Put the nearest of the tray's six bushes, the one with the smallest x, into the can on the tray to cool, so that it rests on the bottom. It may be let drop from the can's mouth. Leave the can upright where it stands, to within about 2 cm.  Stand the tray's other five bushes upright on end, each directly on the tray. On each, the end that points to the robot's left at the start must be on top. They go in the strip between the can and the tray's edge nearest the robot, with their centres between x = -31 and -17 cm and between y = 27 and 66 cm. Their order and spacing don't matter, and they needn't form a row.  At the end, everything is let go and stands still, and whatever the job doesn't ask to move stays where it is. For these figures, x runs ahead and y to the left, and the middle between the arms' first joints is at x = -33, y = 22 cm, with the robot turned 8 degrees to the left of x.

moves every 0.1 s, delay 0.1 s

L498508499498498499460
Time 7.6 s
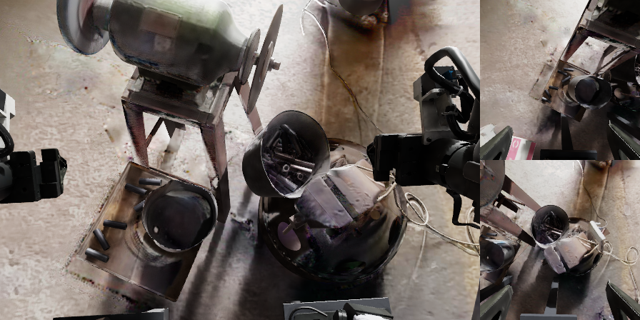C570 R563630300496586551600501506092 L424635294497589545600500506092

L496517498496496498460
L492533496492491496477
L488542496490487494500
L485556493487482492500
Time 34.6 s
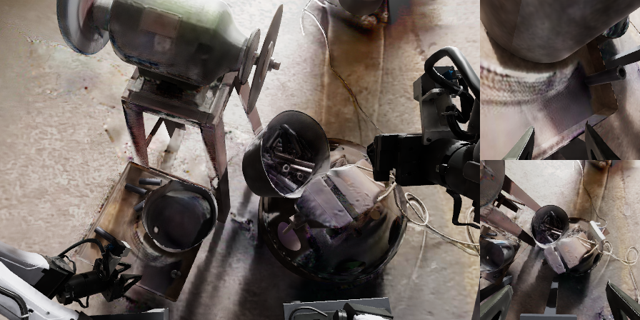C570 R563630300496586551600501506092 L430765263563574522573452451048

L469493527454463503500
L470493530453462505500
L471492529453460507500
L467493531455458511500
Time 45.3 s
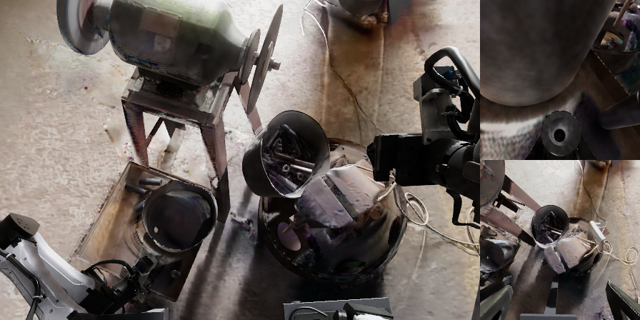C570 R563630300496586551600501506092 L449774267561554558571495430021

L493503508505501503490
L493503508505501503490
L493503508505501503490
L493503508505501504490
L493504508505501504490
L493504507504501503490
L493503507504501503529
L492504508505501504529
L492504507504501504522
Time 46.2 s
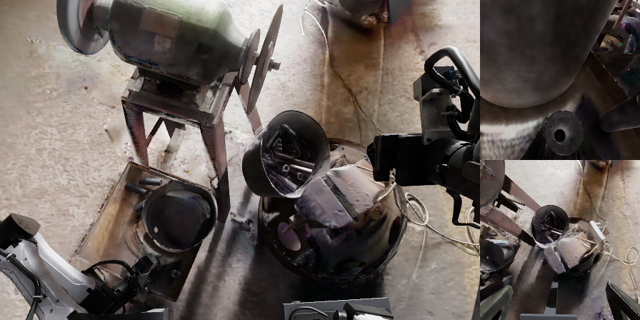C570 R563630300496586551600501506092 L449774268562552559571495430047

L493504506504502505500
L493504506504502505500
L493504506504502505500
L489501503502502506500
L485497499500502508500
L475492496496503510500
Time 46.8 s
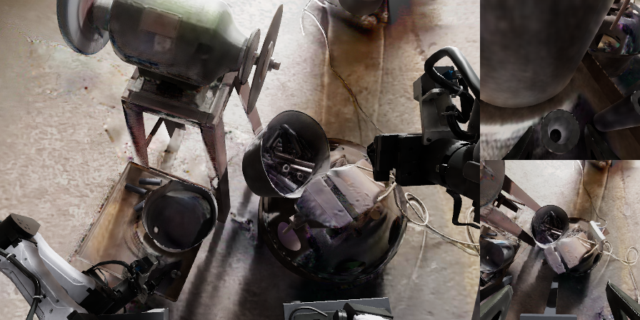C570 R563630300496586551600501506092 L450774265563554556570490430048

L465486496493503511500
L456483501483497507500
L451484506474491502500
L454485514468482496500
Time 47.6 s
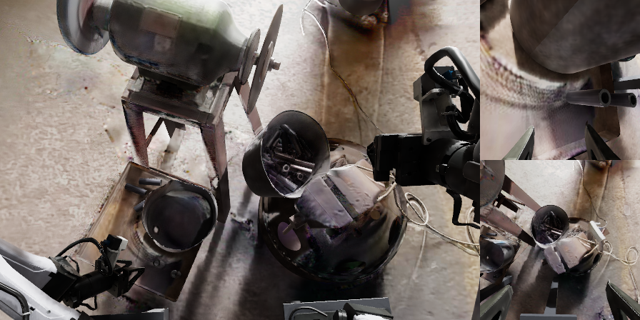C570 R563630300496586551600501506092 L433766267559573533580448471048

L475488542470458492500
L480489543470457494500
L482490544470456495500
L485491545471455496500
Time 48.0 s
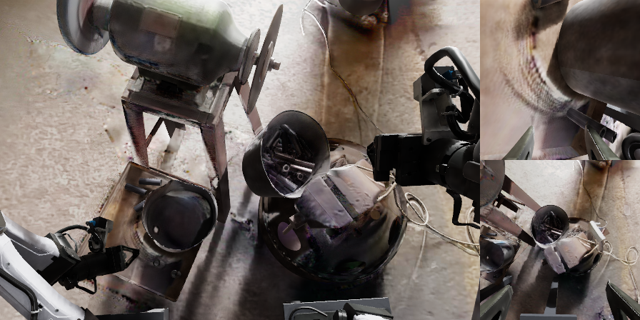C570 R563630300496586551600501506092 L431764275554580526577441522048

L487491545471453496500
L488491546472451496500
L489490547473450496500
L492490545474448495500
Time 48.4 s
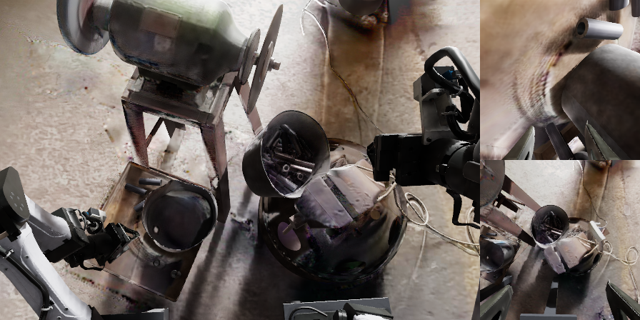C570 R563630300496586551600501506092 L430764284547586520555454569048

L493490546475447496500
L494490546476446497500
L494489547477446498500
L495488548478447500500
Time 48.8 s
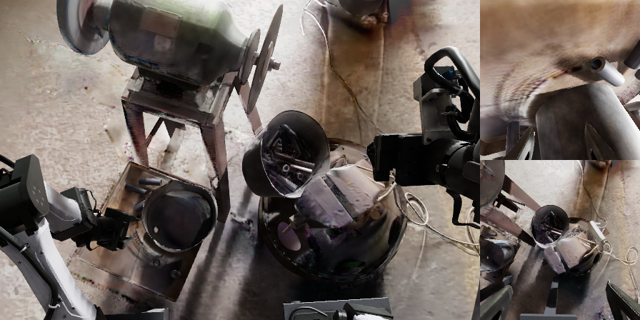C570 R563630300496586551600501506092 L432765292542590513512480597048

L495488548478448501500
L496490547481453501500
L496491544484458501500
L496500535489468501500
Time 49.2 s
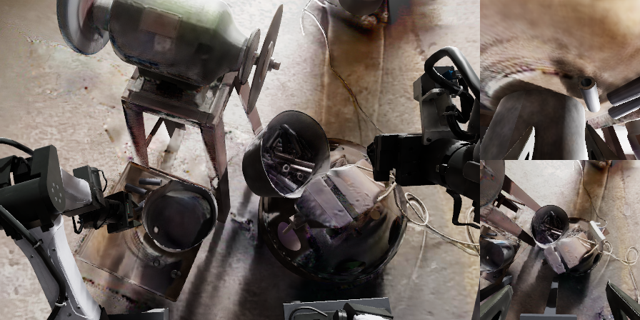C570 R563630300496586551600501506092 L432764302536593507468505594048

L498509526492476500500
L499510515495485500500
L500505508497492500500
L499499509500496500500
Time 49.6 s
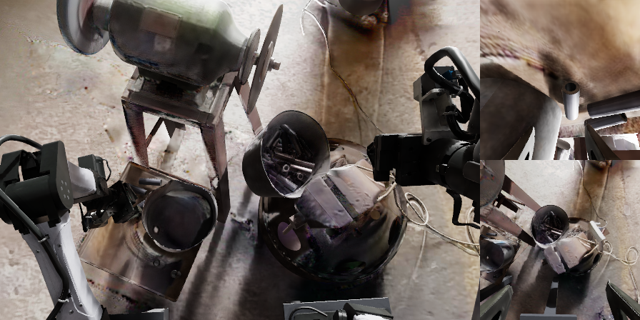C570 R563630300496586551600501506092 L432767306535593506450513586048

L498497512
L499498511
L499498510
L499498510
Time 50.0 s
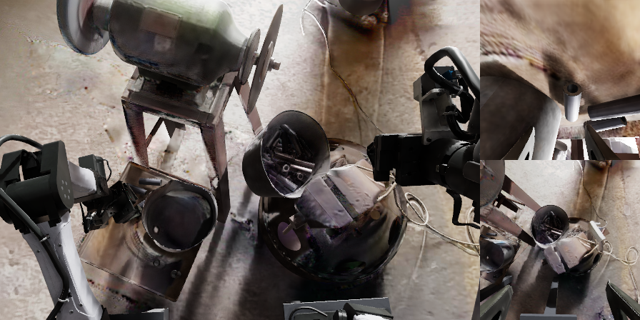C570 R563630300496586551600501506092 L432767306535594506449514585048

L499498510
L499498510
L499498508
L500498507
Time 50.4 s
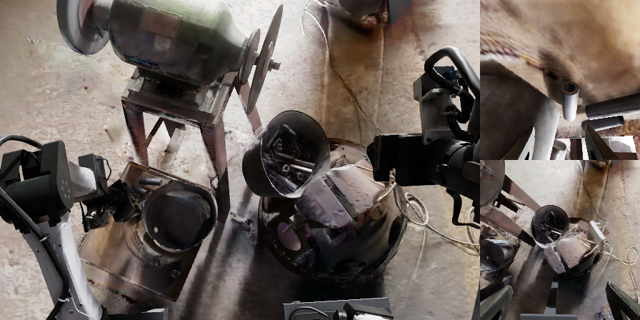C570 R563630300496586551600501506092 L432766307535594507449513585048

L500498507
L500498507
L500498507
L500498506
L500498505
L500499503
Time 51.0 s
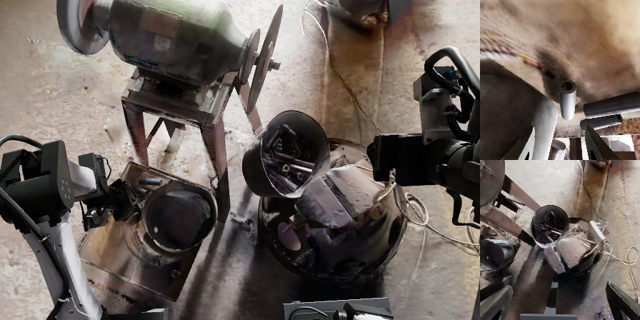C570 R563630300496586551600501506092 L432766308535594507449513585048

L500499503
L500499503
L500499503
L500498503
L500499503
L500499503
L500499503
L500499502
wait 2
L502506503504495496491
L504513504506491492491
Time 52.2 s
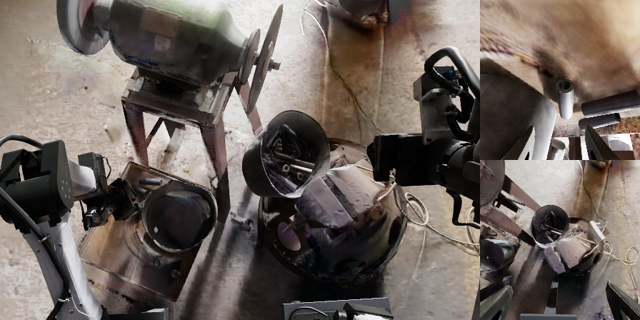C570 R563630300496586551600501506092 L432766309534593509448511585044

L505520499504492491495
L507523489498494492500
L503520491498496495500
L500515500501497497500
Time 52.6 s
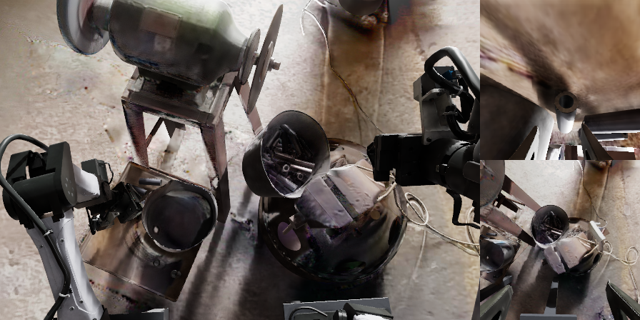C570 R563630300496586551600501506092 L434774308539591512445513582040

L498510503502498498500
L499509501
L498505501
L498502501
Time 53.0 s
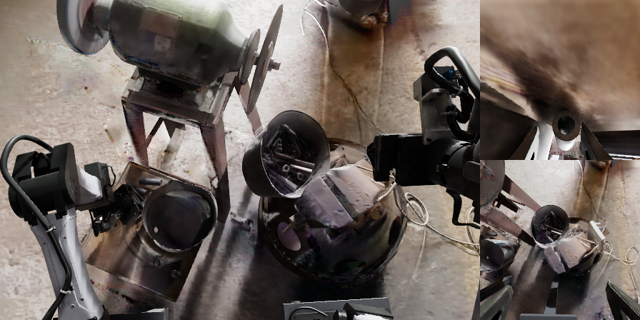C570 R563630300496586551600501506092 L434777309540591514444512582040

L498502500
L498502499
L498502499
L498502499
L498502499
L498502499
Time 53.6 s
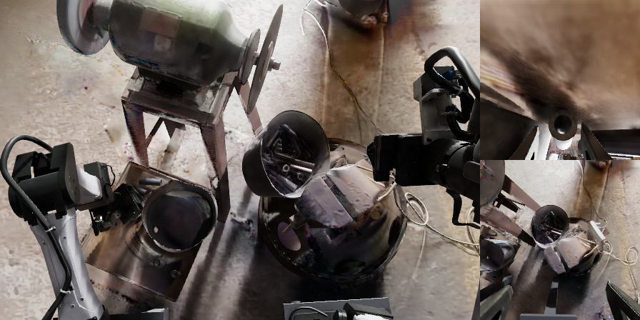C570 R563630300496586551600501506092 L434777309540590515444512582040

L498502498
L498502498
L498502498
L498502498499499500461
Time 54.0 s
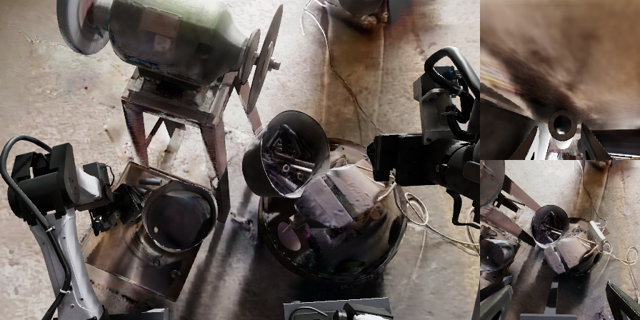C570 R563630300496586551600501506092 L434777309541590515444512582040

L498502498499499500461
L499501499500499501481
L499501499500500501481
L499501498499500501481
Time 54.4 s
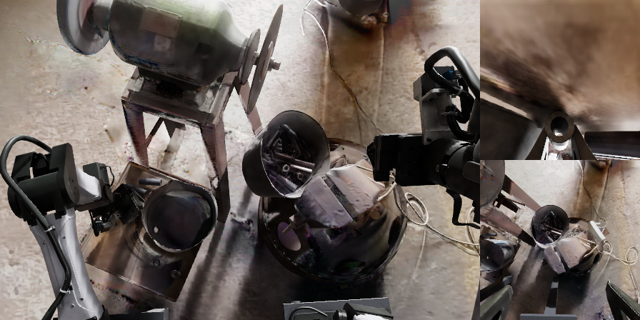C570 R563630300496586551600501506092 L434777309541590515443512581021

L498493498
L497485498
L490473497505506503490
L483462497511511505490
L474459500522522509490
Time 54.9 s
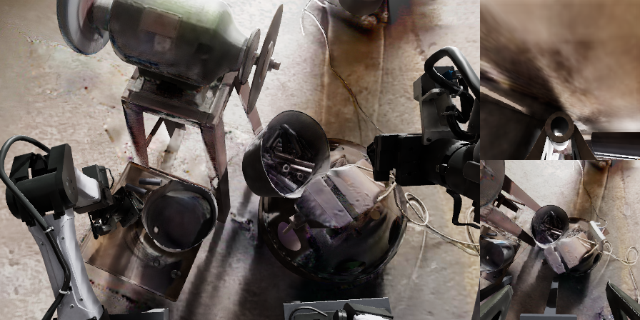C570 R563630300496586551600501506092 L433774305541590514445513583021

L471463503531532512490
L475472498534540513490
L482477492534545513490
L488479491534549514490
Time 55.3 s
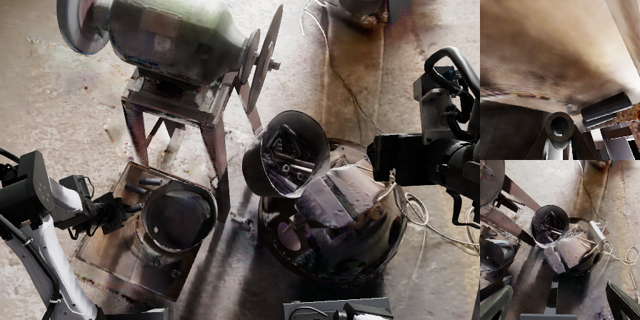C570 R563630300496586551600501506092 L424769302538589527471484594021

L490479492536550515490
L493479494537550516490
L495480493538550517490
L499482490539548518490
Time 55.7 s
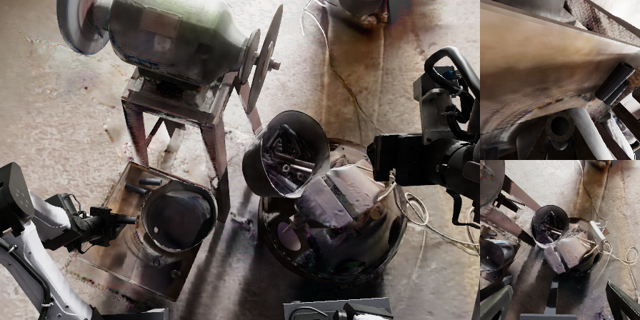C570 R563630300496586551600501506092 L421767296541584536516455588021

L502484487541547518490
L507488482541545517490
L513491477541543515490
L518492474541541515490
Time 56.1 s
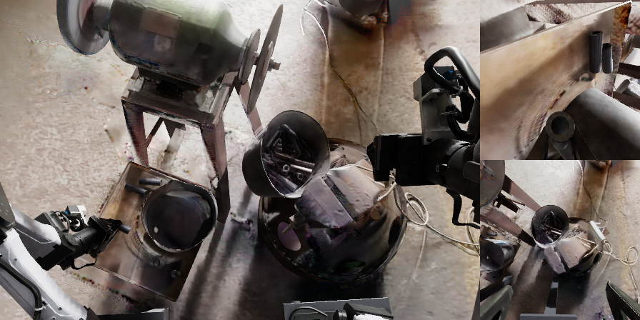C570 R563630300496586551600501506092 L419766291544575548555434552021

L521491473542539515490
L520488476543536520490
L520487478545534524490
L521485478544531528490
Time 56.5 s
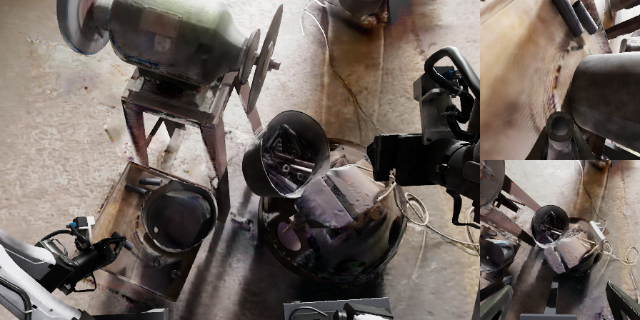C570 R563630300496586551600501506092 L424766281551564557575435507021

L520485480545528530490
L520484482543524531490
L519484485542522531490
L519484487536518529490
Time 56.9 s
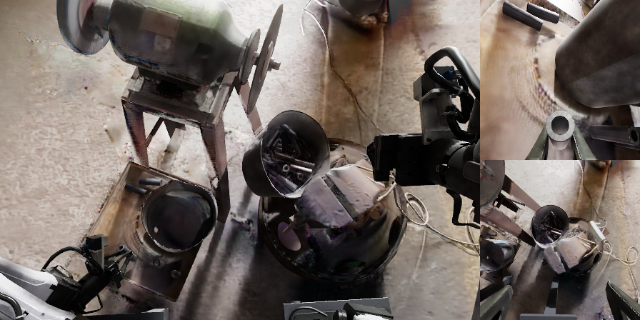C570 R563630300496586551600501506092 L428766273548555568587463469021

L517485489533514528490
L515491492525509521490
L513499496519506517490
L508501500513504511490
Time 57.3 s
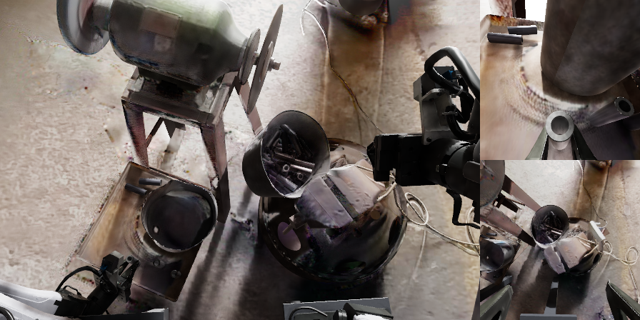C570 R563630300496586551600501506092 L433767268543550575589491455021

L504501503509502505490
L497500505508501503490
L496499505507500502490
L496500505506500502490
